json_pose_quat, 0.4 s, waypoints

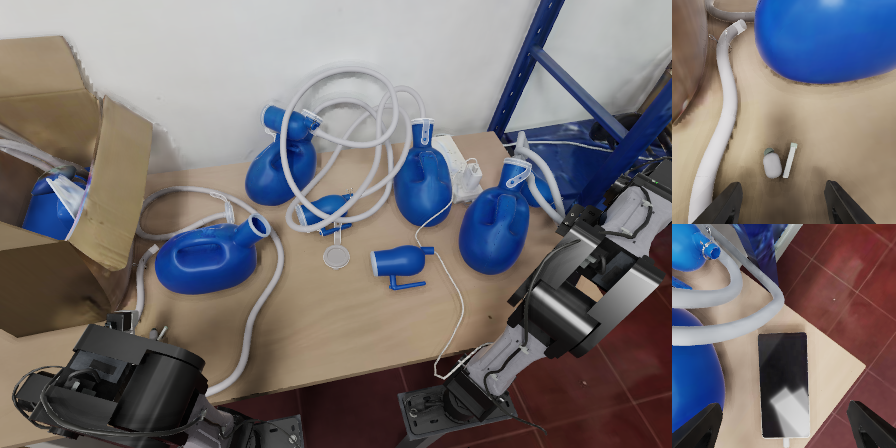R 209 -526 147, 25 -32 -91, -79 -61 -1, 92. L 217 372 38, 80 -19 -57, -22 -98 2, 59. Camera -117 56 793, 59 -11 -80, -19 -98 0
{"right": {"position": [0.209, -0.526, 0.147], "rotation": [0.090, 0.876, -0.434, 0.188], "gripper": 0.092}, "left": {"position": [0.217, 0.372, 0.038], "rotation": [0.058, 0.882, -0.093, 0.459], "gripper": 0.059}}

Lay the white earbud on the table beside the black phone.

{"right": {"rotation": [0.089, 0.876, -0.434, 0.189]}, "left": {"position": [0.248, 0.366, 0.007], "rotation": [0.027, 0.886, -0.031, 0.462]}}
